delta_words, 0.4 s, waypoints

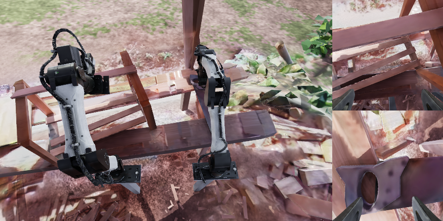R 232 886 718, 19 98 10, -3 11 -99, 68. L -280 588 446, -1 87 50, 100 -2 5, 94. Camera 914, 0 86 50, 100 0 0

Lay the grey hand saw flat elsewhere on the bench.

R down 48 away 5 tipnear 2 close 1
